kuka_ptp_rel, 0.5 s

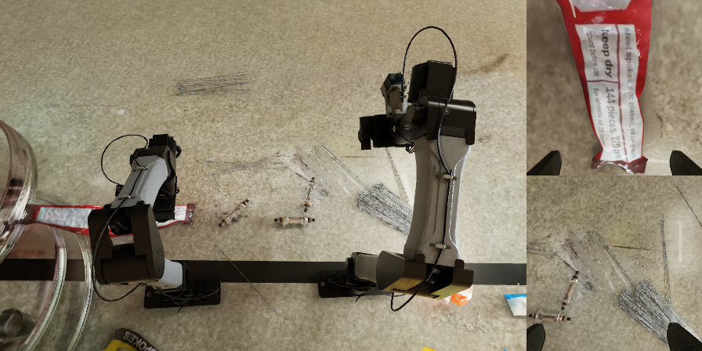R joints -12 76 98 -83 -7 -12, 273 -268 323, 49 2 -87, 2 -100 -1, 92. L joints 3 85 54 -60 -16 -89, 228 288 82, -5 27 -96, 100 3 -4, 82. Camera -128 19 922, 46 -2 -89, -6 -100 -1

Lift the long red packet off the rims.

L: PTP_REL {A1 2.33, A2 -0.78, A3 -2.30, A4 2.71, A5 -2.06, A6 2.28}
L: GRIP(91.8)
